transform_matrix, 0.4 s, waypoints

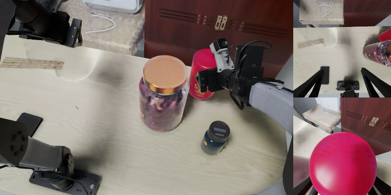R 409 -109 135, 66 42 -62, 53 -85 -1, 92. L 269 296 310, 48 0 -88, 0 -100 0, 92. Camera -125 -28 700, 56 14 -82, 25 -97 0
right matrix: 0.529 0.529 0.664 0.409 0.324 -0.849 0.418 -0.109 0.784 -0.006 -0.620 0.135; gripper: 0.092
left matrix: 0.878 -0.003 0.479 0.269 -0.003 -1.000 0.000 0.296 0.479 -0.002 -0.878 0.310; gripper: 0.092

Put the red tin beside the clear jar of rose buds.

right matrix: 0.527 0.529 0.665 0.411 0.318 -0.848 0.423 -0.110 0.788 -0.012 -0.615 0.124; gripper: 0.076
